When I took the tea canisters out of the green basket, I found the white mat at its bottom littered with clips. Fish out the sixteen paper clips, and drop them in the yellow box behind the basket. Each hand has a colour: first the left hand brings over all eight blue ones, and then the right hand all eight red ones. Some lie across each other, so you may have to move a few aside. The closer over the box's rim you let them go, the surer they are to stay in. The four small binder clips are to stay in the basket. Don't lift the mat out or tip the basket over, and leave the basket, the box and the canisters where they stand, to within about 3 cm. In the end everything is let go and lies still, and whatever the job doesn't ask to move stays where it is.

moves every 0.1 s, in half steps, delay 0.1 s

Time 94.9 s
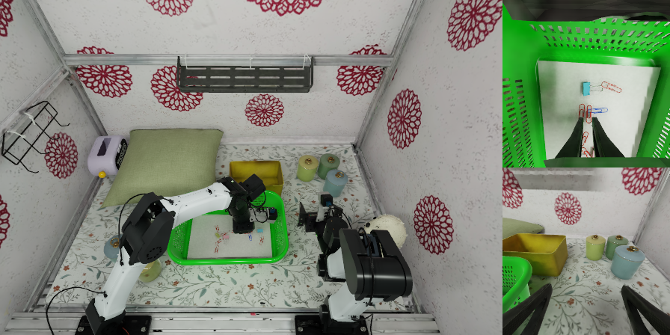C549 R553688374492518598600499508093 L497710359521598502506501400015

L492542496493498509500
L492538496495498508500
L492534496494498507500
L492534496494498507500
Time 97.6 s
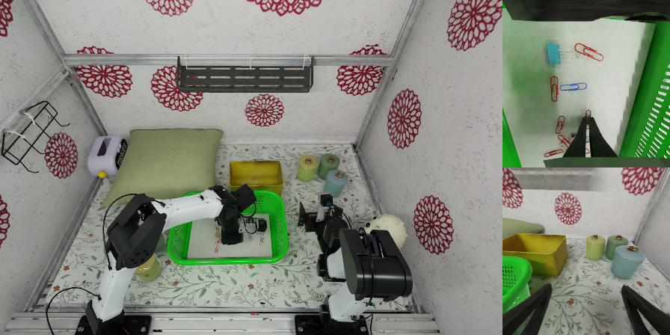C549 R553688374492518598600499508093 L487713350515599497507496400006

L511508513508498493514
L511508513506498493510
L509508514507498495507
L505508513507498497500
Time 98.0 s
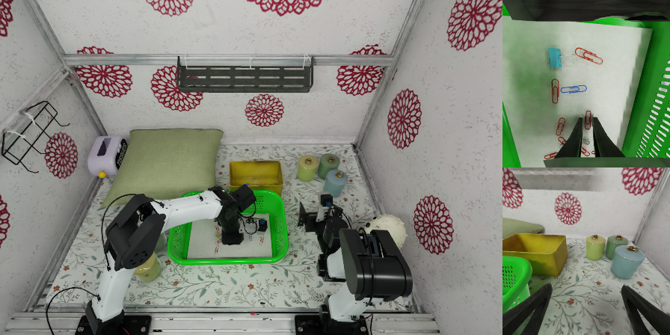C549 R553688374492518598600499508093 L488713350518598498506497400016

L502508510
L501508508
L501508508
L501508508
L501508508
L501508508
L501508508
L501508508
L501508508
L501508508
L502498510506498498500
L505488513509498495500
L505480513509498495500
L505472513507498495500
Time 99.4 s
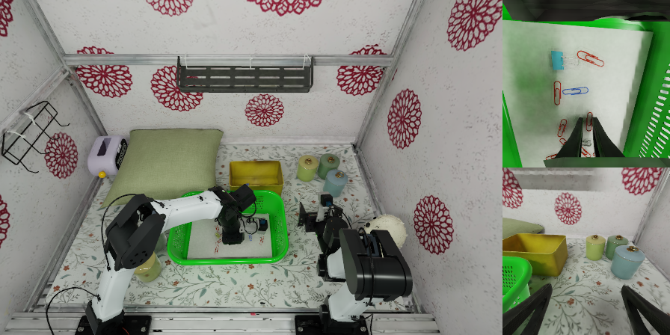C549 R553688374492518598600499508093 L488713350518598499506498400016

L509454514504474499509
L512436515501452502509
L520438518497422503506
L517456517493402509500
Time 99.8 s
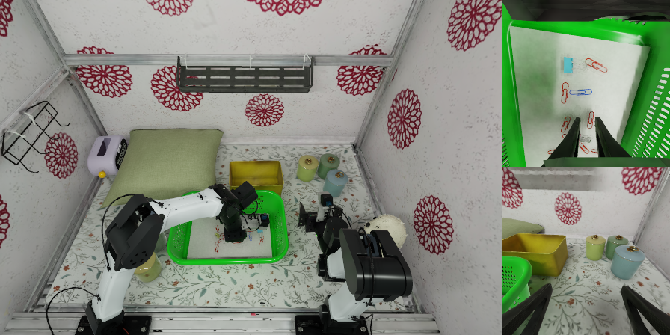C549 R553688374492518598600499508093 L492707352520598502521498402023

L509482512488386513500
L502502510485378516500
L496508508487374516500
L497504510490374514500
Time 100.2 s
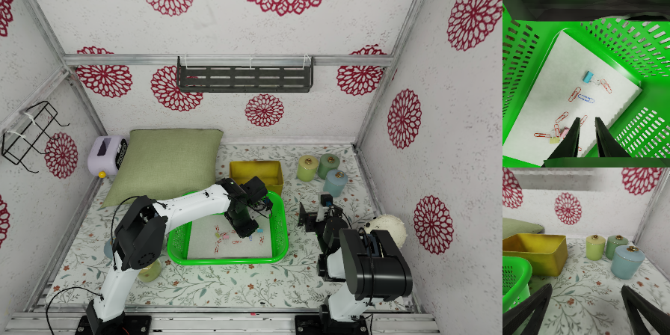C549 R553688374492518598600499508093 L496705353515599504567493426024

L500498513496372512500
L503496514500372511500
L500506513502372510495
L498516511502372512495
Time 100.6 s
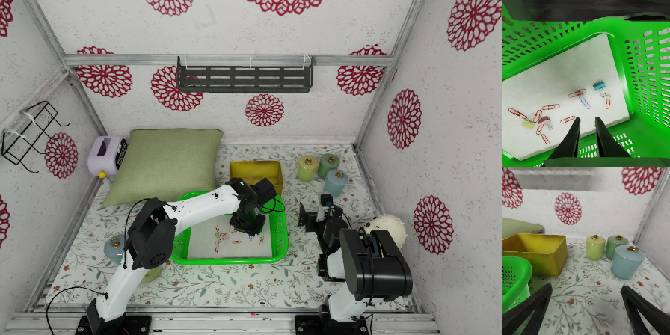C549 R553688374492518598600499508093 L499705354509599507596493475022

L494526513504402511500
L490532514506432511500
L483522513506460511500
L483510513507476508500
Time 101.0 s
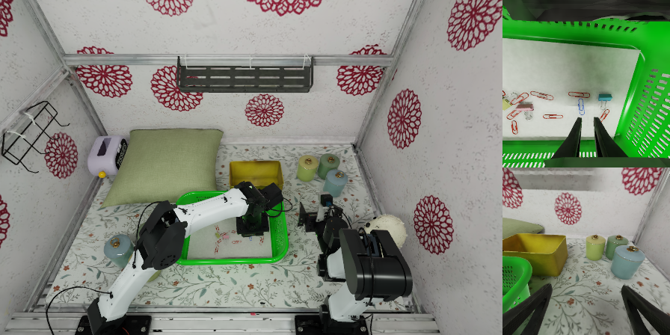C549 R553688374492518598600499508093 L500709354503600508599496512020

L486504514507486508500
L486502514507490508500
L486502514507492508500
L485502512507494508500
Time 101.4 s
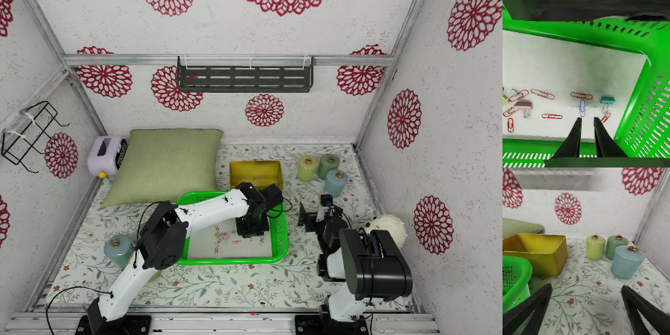C549 R553688374492518598600499508093 L500709354502600508599497516020

L489502511505496507500
L492502507504496505500
L493502503
L496498501
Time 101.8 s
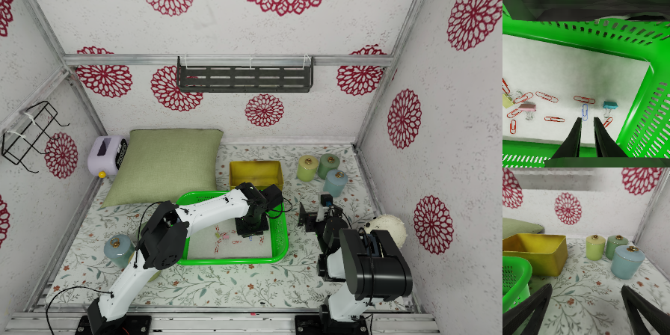C549 R553688374492518598600499508093 L499710355499599511598499518020

L497496499
hold
hold
hold
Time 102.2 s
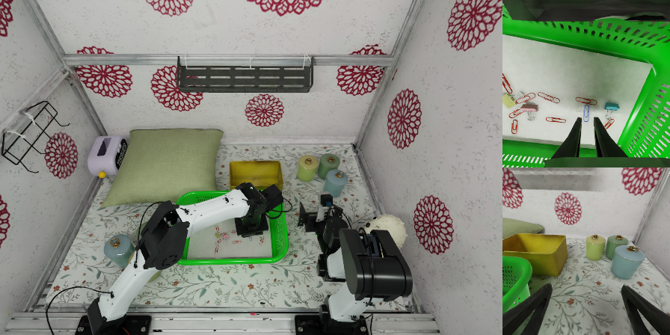C549 R553688374492518598600499508093 L498710355498599511598499519020

L499508498498502501500
L499518496497502503500
L496530495496502506500
L493542494492502507500
L493546492493502509500
L493542492492502507500
L495536493494502507500
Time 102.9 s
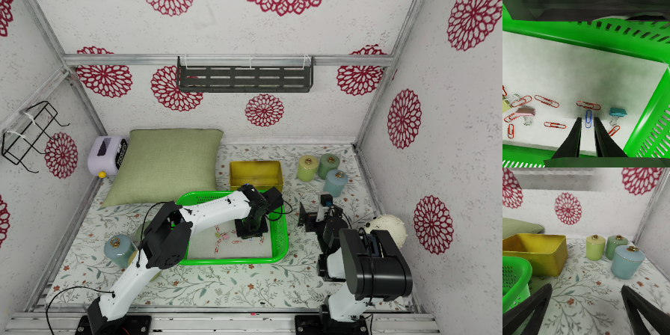C549 R553688374492518598600499508093 L498713355496599510598502519020

L493536494494502507500
L493538494494502507480
L493540494494502507480
L490540491492502507494
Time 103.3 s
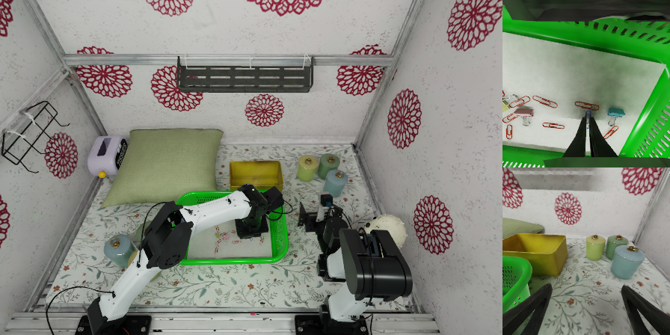C549 R553688374492518598600499508093 L498713355497599510598501519006

L490540491493502509495
L490540491492502507495
L490540491492502507495
L490540491494502507495
L490540491494502507495
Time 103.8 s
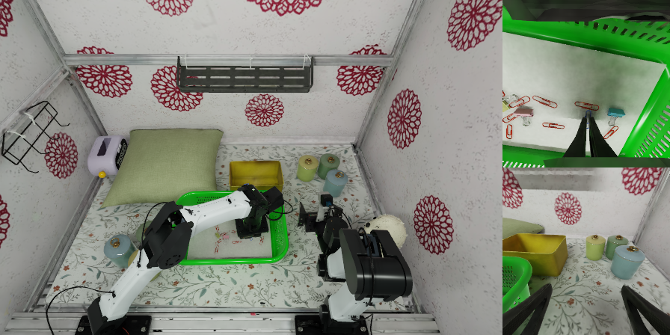C549 R553688374492518598600499508093 L498713355496599510598502519006

L490540491494502507495
L490540491492502507495
L495512493496502501495
L501484497500502496495
L504460499
L504438499
L508394510505502492495
L511366524510502486495
L516360548518504474495
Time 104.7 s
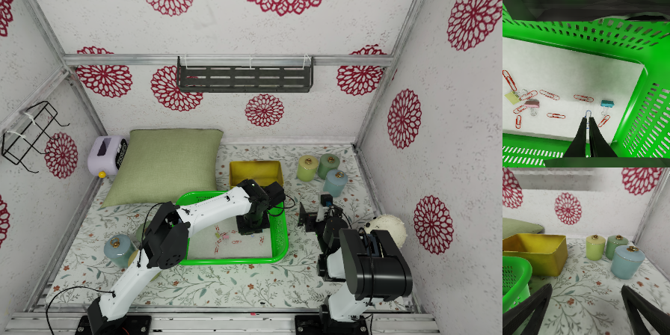C549 R553688374492518598600499508093 L501703357500599512598498519006

L515368574523504466495
L516390605533502456495
L529394630541504444495
L541388645553506435495
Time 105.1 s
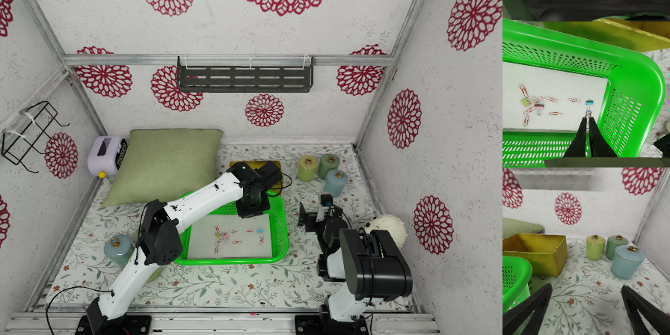C549 R553688374492518598600499508093 L501690370513596523597482519006

L552382649560510431495
L561402657563510434495
L568418665566512437495
L566450653561510447495
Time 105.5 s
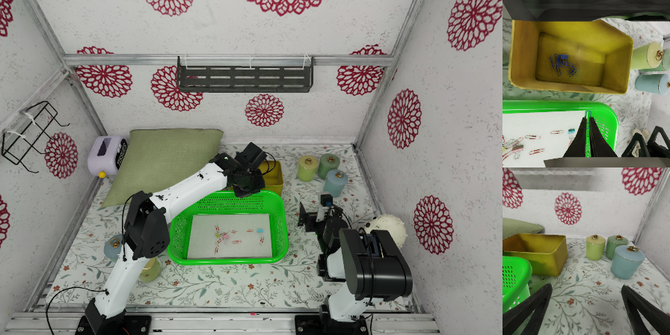C549 R553688374492518598600499508093 L505684391536582544589455512006

L562480637555510458495
L552508600540510470495
L540522568529510481495
L530504540520510486514
